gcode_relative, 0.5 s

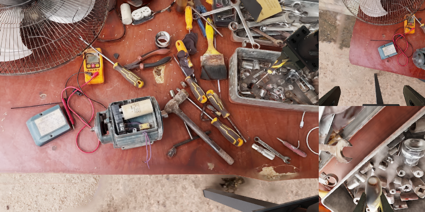R 410 -378 90, 19 -4 -98, -85 -51 -14, 19. L 272 358 306, 44 1 -90, 1 -100 0, 92. Camera 191 70 573, 28 -15 -95, -18 -98 10

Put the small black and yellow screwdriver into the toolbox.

T1 G91 G1 X-1.5 Y-5.0 Z-25.4 A0.1 B1.7 C-0.5 S11.8
